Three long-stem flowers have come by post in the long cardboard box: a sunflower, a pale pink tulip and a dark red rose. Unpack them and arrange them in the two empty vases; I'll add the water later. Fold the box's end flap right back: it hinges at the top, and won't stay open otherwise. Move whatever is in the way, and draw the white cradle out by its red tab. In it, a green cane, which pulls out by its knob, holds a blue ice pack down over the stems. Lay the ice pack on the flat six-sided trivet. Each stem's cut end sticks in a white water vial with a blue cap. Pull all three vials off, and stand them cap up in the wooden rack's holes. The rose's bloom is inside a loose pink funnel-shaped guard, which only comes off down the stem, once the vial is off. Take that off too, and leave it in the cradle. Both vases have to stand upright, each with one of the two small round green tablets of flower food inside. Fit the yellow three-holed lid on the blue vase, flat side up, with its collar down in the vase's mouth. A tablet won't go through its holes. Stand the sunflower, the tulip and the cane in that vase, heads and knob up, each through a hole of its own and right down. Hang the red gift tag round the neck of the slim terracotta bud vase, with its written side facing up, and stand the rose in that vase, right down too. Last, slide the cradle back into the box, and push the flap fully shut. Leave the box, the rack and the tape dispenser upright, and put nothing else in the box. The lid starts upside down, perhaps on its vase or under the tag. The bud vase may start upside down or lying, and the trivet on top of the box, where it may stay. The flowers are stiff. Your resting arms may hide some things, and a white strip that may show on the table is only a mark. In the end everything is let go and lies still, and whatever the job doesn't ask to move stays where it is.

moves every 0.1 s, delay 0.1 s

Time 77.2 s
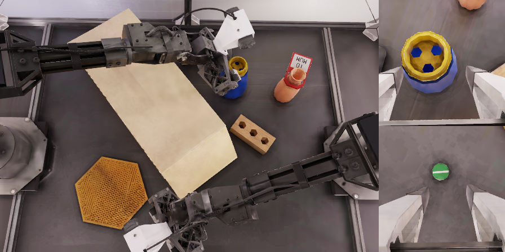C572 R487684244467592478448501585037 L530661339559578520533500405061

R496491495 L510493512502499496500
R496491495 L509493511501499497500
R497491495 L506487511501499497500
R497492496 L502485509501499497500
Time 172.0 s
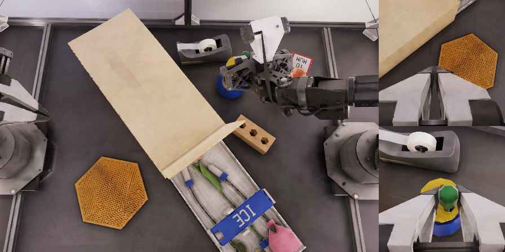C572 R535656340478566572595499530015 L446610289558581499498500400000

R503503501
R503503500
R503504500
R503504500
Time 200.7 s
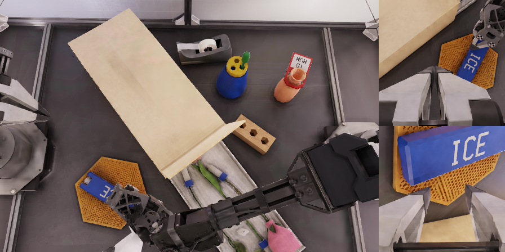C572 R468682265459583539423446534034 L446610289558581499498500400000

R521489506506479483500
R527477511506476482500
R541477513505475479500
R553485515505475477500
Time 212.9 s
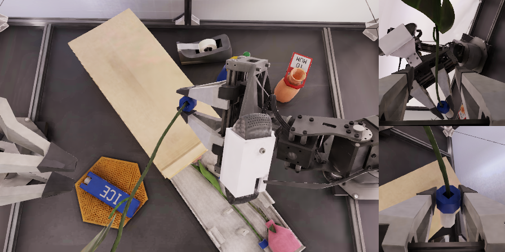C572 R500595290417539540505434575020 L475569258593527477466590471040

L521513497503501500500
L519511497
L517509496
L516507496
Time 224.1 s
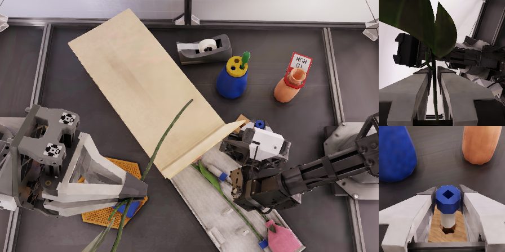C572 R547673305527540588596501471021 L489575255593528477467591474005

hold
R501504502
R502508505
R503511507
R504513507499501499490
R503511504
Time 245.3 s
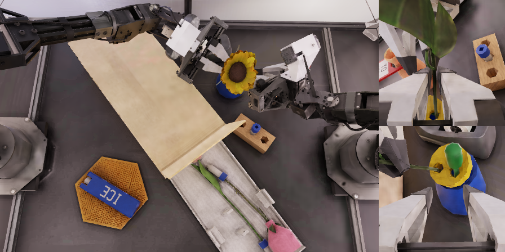C572 R540656330446558561582519554030 L528648329584533456445547431005

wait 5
L500496504502500499496
L500491507502499498496
L501491510
L501493511
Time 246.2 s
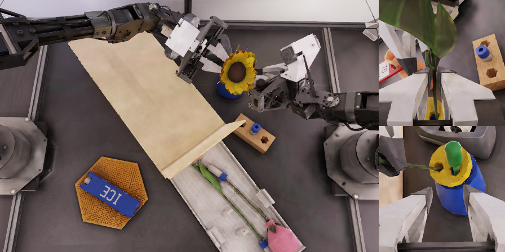C572 R540656330446558561582519554030 L528646328584533456445548431005

L501499509500499499496
L501505507500499500496
L501505506
L501505506
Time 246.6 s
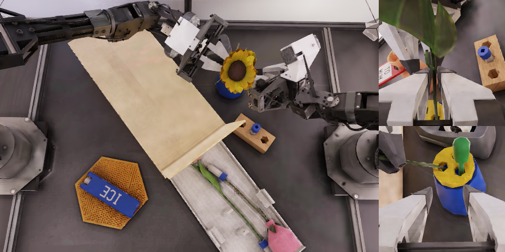C572 R540656330446558561582519554030 L528646329584532456445548432005

L501505506
L501505506
L501505506
L501505506
L501505506
L501504506
L501503505
L500501503
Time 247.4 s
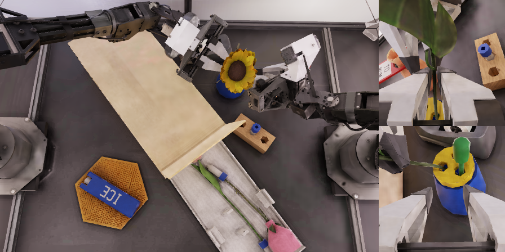C572 R540656330446558561582519554030 L528647329584533456446548431005

L501500502
L501500502
L501500502
L501500502
L501500502
L500499502
L500499502
L500499502
L500499502
L500499502
L500499502
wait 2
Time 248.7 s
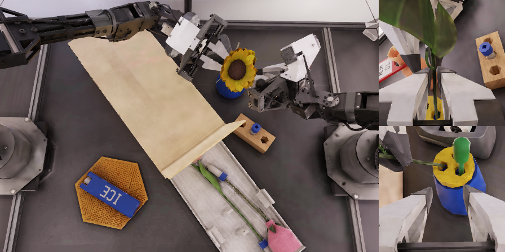C572 R540656330446558561582519554030 L528647330584533457446548431005

hold
L500500501500500500534
L500501500500501500534
L500501500500501500525
L500500500500500500506
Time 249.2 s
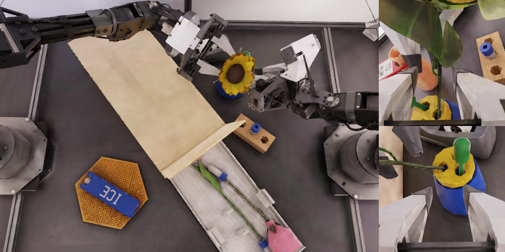C572 R540656330446558561582519554030 L528647330584532456446548431037

hold
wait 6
R502502487499499496494 L487500505
R504503474499500493494 L475500511
R505505452498500489500 L460497519
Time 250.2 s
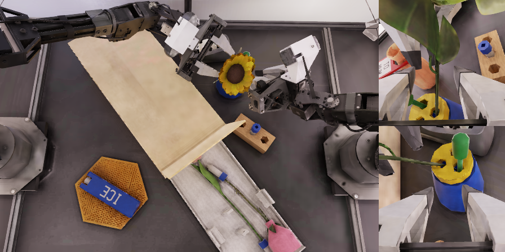C572 R541657328448560561582517554027 L527648331584533456445548431037

R507505439497500486500 L450495525
R509507430497500483500 L444494522498500502500
R511509427497501481500 L441493518497500505500
R512509426497501480500 L442483491491499517500
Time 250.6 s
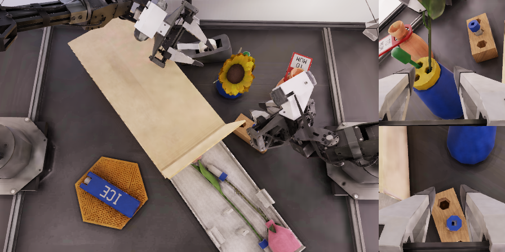C572 R543659303462572558584502554025 L508647341583534456445546430037

R513509426497501480500 L444476467486498529500
R513509426498501480500 L446470449488495534500
R513508425498501480500 L446470445491492536500
R513508425498501480500 L447471444496488535500
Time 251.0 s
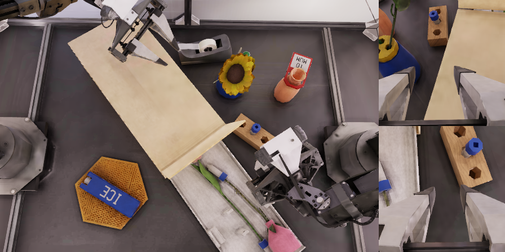C572 R547662276481582555582483554025 L489636329571556456442510419037

R513508425497501480500 L446473446499484533500
R512509426497501480500 L446474448504481528500
R511509426497501480500 L447475450507479524500
R497521446498501482500 L448475452508477517500
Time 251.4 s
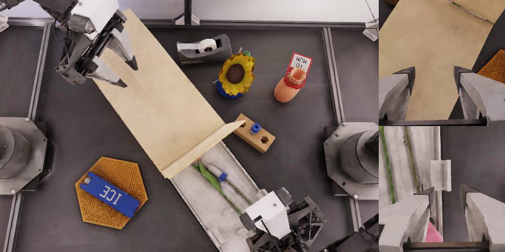C572 R550666249502586551576465555025 L470623311556579473465492407037

R484531466498501485500 L448475453509477511500
R478530492498502491500 L453477458508480504500
R478522509499503497500 L458479461507484499500
R486510511 L469487473505489498500
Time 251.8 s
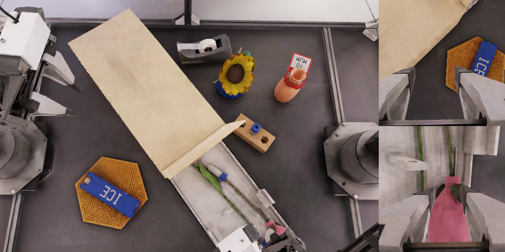C572 R544676242514586550570456556025 L451612294557582494493497400037

R493502506 L479493481504494498500
R497498501 L492500494503497499500
R499497500 L500505499
R499497500 L504507504502499502500
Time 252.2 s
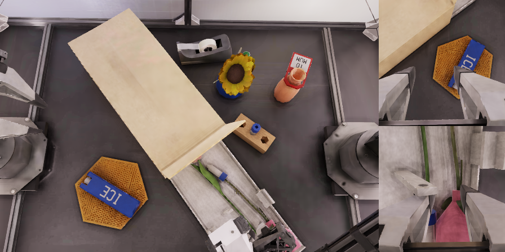C572 R543678243515586550571456555025 L445608288561580497497499400037

R499497501 L505507503502499503500
R499497500 L506507503502499503500
R499497500 L506507503502499503500
R500497500 L506507503
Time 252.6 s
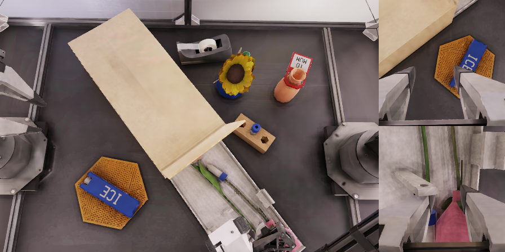C572 R543678243515586550571456555025 L444608289560580498498499400037

R500497500 L506507502
R499497500 L506507502
R499497501 L506506502
R500497500 L506507502
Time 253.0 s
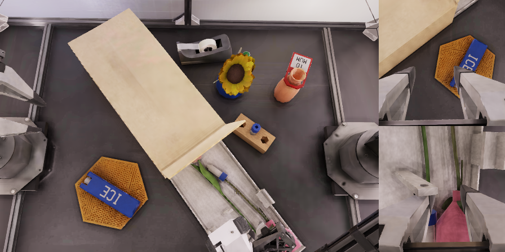C572 R543678243515586550571456555025 L444608289560580498498499400037

R499497500 L506506502
R500497500 L506506502
R500509501499499500495 L507506502
R500521502499499500495 L507506502
R501528503 L507506502
R502529505501499500500 L507506502
R503524506 L507506502
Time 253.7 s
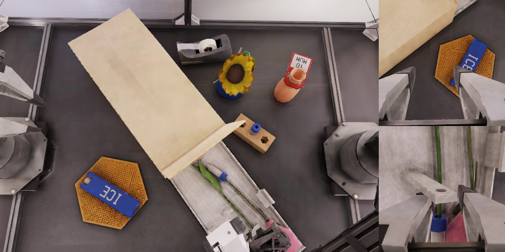C572 R542684243513586548569457558020 L444608289560580498498500400037

R504518506 L506505501
R505514505 L503503501
R504511505 L501502500
R504506505502502499500 L501501501
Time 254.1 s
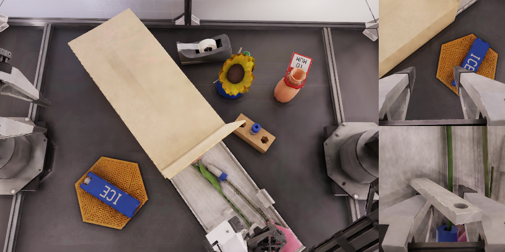C572 R542691243512586549569457558020 L446609289559581499498500400037

R505503506
R505504506
R504503505
R504503504
R502502503501501500500
R502502503
R502502503
R502502503
R502502503
R502502503
R502502503
R502502503
R502502503
R502502503
R502502503
R502502503
R502502503
R502502503
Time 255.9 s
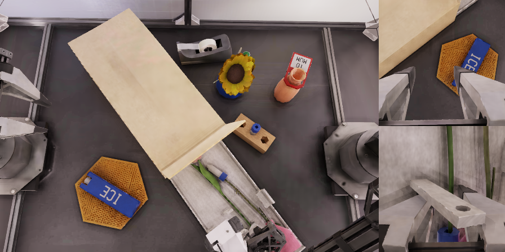C572 R542691243512586549569457558020 L446609289559581499498501400037

R502502502
R503504504
R504506506
R503505504
R504504504
R502503504
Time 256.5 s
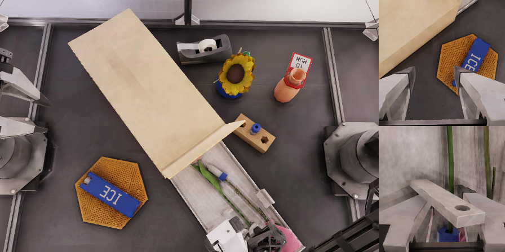C572 R542691243512586549570457558019 L446609289559581499498501400037

R502501503
R502501502
R502502503
R502502503
R502502503
R502502503
R502502503
R502502503
R502502502
R502502503
R502502503
R502502503
R502502503
R502502503
R502502502
R504505505
R506508507
R506507506
R505507506
R503504504
R501501502
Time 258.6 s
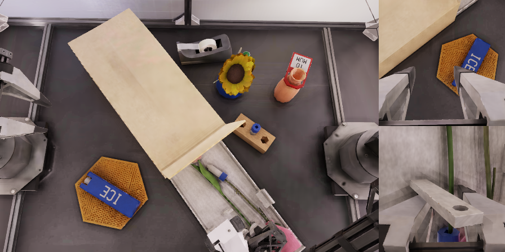C572 R542691243511587549570459558019 L446610289559581499498501400037

R502501502
R502502502
R502502502
R501502502
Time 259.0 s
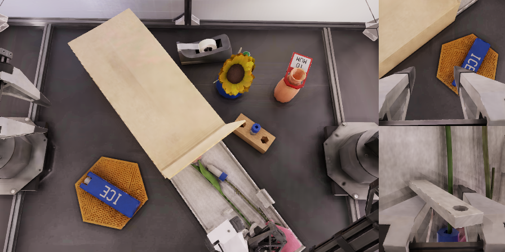C572 R542691244512586549570458557019 L446610289558581499498501400037

R502502502
R502502501
R502502502
R502502502
R502502501
R502502502
R502502502
R502502502
R502502502
R502502502500501498481
R502502502500501498481
R501500501500500499493
hold
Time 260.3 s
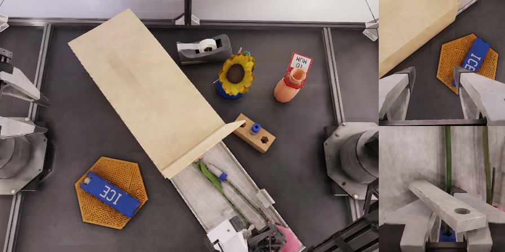C572 R543692244513586550570457557004 L446610289558581499498501400037

hold
hold
hold
hold
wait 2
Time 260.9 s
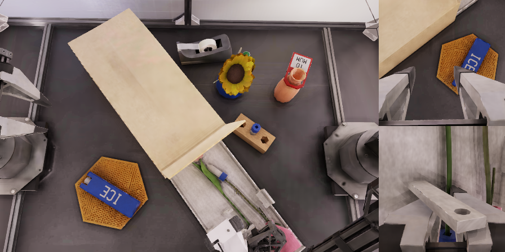C572 R543692244513586550570457557004 L446610289558581499498501400037

R502493498 L508500506493497499500
R504487495 L515501512486493498500
R506481492 L527500523477487497500
R505476488 L536499528470483496500
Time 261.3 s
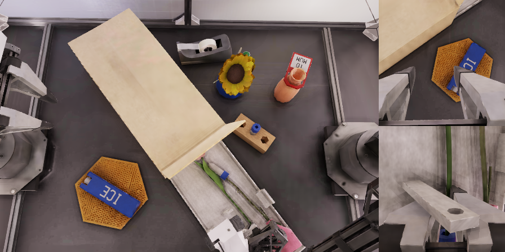C572 R544691244515585551569454556004 L449611292559581494503490401037

R506470485 L542496532465481494500
R507466484498499502498 L544495532464481493500
R509462483498499502498 L544493532464481492500
R511460481498499502498 L544492532464481492500
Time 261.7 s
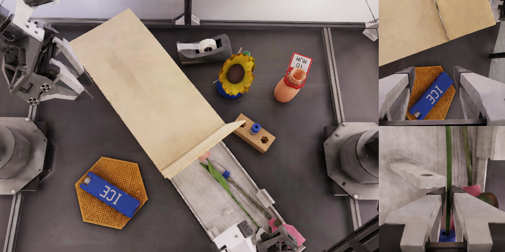C572 R547683242516584551569453555004 L463613304564573477526451417037

R516458478497499503498 L544491532464480492500
R520456475497500503498 L544490533464480493500
R527448485496505510498 L541489531467482493500
R532442497495510517498 L538489529470483492500
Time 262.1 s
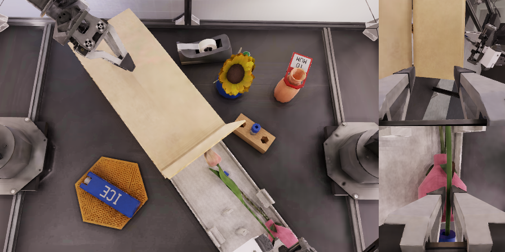C572 R554668235514585550571456555004 L480615317576555465541418461037

R536437512493514524498 L529488521477487493500
R538438520494516526498 L521488514484491494500
R539438524494517527498 L511487506492496495500
R539440525494517526498 L505487502498498496500
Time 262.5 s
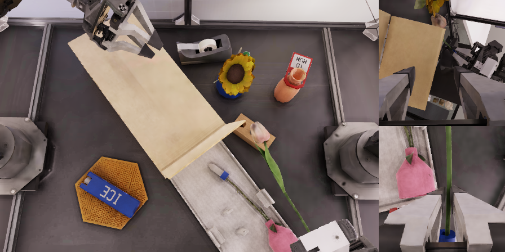C572 R565648240499590544589481541004 L488615323582544464542410486037

R534438527494517527498 L501487500501500497500
R529438529495517527498 L500488498501500497500
R508439532495516525498 L500488498501501497500
R490439534495515523498 L500489497501501497500
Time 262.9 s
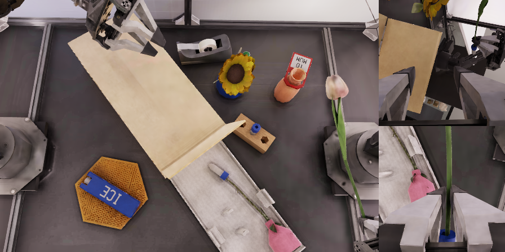C572 R577627249479589540597514520004 L488615324583543464542410488037

R463448531496512518498 L500488498501500497500
R446459527497509513498 L499489497501500497500
R432472523499506507498 L499489497501500497500
R426478520500503504498 L499488497501501497500
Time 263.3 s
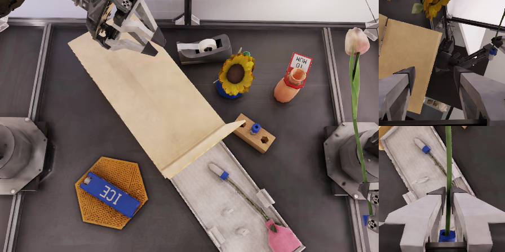C572 R565610261468586540594533506004 L489615324583543464542410488037

R424482517500501503498 L499488497501501497500
R424483516 L499489497501501497500
R423487516499501503498 L499489497501500497500
R422490515499501504498 L499489497501500497500
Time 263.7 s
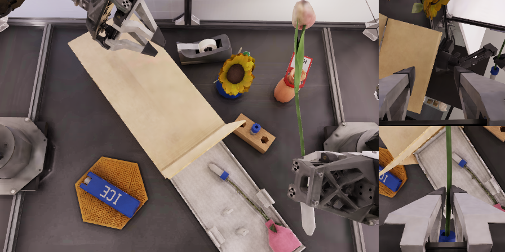C572 R537604269467585541594535504004 L488615324583543464542410488037

R424507510499503507498 L499488497501501497500
R427521505498504509498 L499488497501501497500
R437532513498504509498 L499489497501501497500
R445536525498504509498 L499489497501500497500
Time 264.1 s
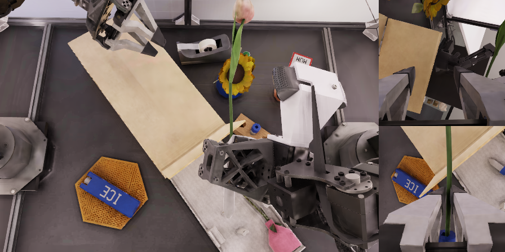C572 R512611274463583541591541499004 L488615324583543464542410488037

R462529543499503507498 L499488498501500497500
R477522553500501504498 L500488498501500497500
R488513545 L499489497501501497500
R493505533 L499488497501501497500
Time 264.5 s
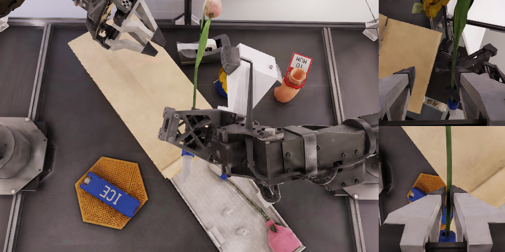C572 R503620289461582542589545495004 L488615324583543464542410489037

R497498515 L499488497501501497500
R498495503 L499488497501500497500
R499493498 L500489498501500497500
R499493498 L499489498501500497500
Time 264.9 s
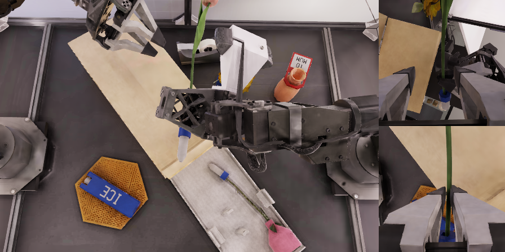C572 R502622295461582542589545494004 L488615324583543464542410489037

R499493498 L499489497501501497500
R499493498 L499488497501501497500
R500494498 L499488497501501497500
R500495498 L499488498502500496500
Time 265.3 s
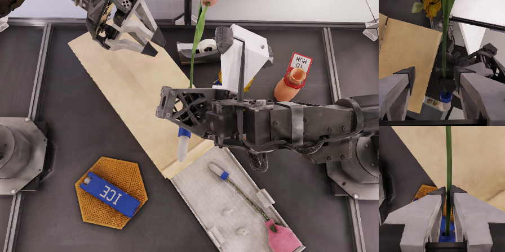C572 R502621295460582542589546495004 L488615324583543464542410489037

R500495499 L500489498501500497500
R500496499 L499488498502501497500
R500496498 L499489497501501497500
R500496498 L499488497501501497500
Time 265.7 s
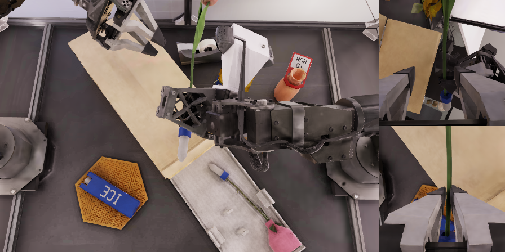C572 R502621295460582542589546495004 L488615324583543464542410489037

R499496498 L499489498502501497500
R499496498 L499488498502500497500
R499497499 L499489498501500497500
R499497499 L499488497502501497500
R499497499 L499488497502501497500
R500497499 L499488497501501497500
R500497499 L499488497501500497500
R500498500 L499489498502501497500
R500498500 L499489497501501497500
R500498500 L499488497501501497500
R500498499 L499489498502501497500
R500498500 L499488498502500497500
L499488498502500497500
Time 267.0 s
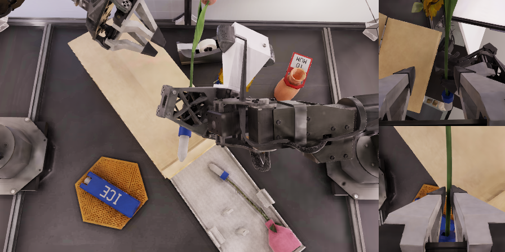C572 R502621295459581542588547495004 L488615324583543464542410489037

L499489497501501497500
L499489497501501497500
L499489497501501497500
L499489497501501497500
L499488497502501497500
L508490495501502497500
L516493492500503497500
L523495488499504497500
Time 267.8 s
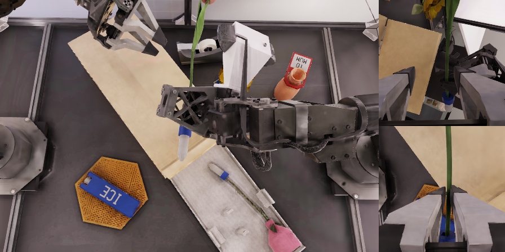C572 R502620295459581542588547495004 L490616324582543464543410489037

L526495484498505497500
L524494485499504497500
L521492486499503497500
L519492487500502497500
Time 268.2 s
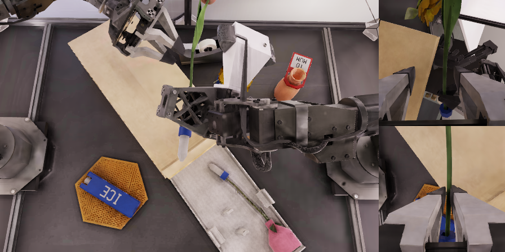C572 R502620295459581542588547496004 L499619321581543459543410490037

L517491486501502496500
L515491485501502496500
L514491486501502496500
L510488488501502496500
